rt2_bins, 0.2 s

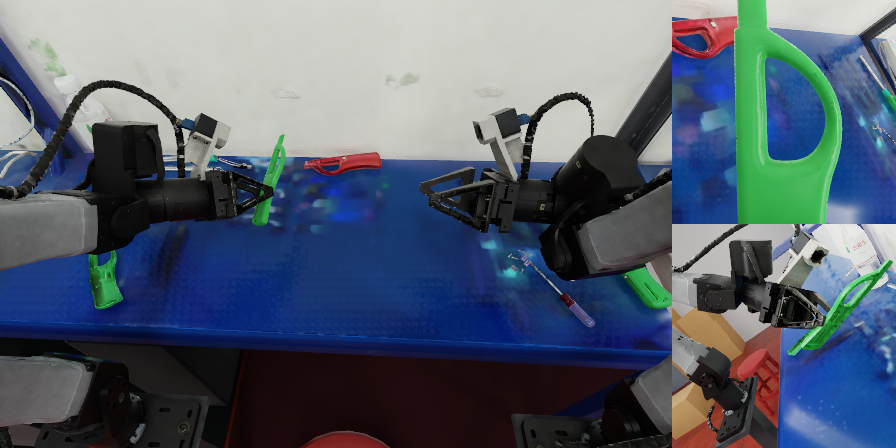R 268 -92 175, 3 100 3, 83 -1 -56, 69. L 305 157 127, 50 -76 -41, -43 -63 64, 35. Camera -79 7 555, 61 6 -79, 6 -100 -3

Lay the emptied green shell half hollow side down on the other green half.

0 129 128 128 129 129 129 63 127 149 122 144 138 150 174
